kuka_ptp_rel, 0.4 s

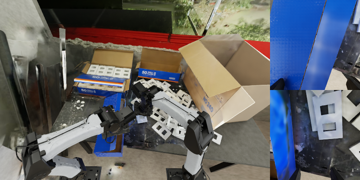R joints 40 106 94 -66 -2 39, 298 -27 139, 12 16 -98, 3 -99 -16, 45. L joints -54 79 70 -72 -15 -70, 186 103 161, 29 4 -96, 28 -96 5, 89. Camera -104 18 841, 65 -1 -76, 2 -100 3

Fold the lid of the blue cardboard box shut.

R: PTP_REL {A1 -4.59, A2 -7.97, A3 -7.14, A4 -0.40, A5 -0.25, A6 -5.74}
R: GRIP(45.5)
L: PTP_REL {A1 -0.07, A2 2.63, A3 -2.92, A4 4.68, A5 1.74, A6 1.30}
L: GRIP(89.8)
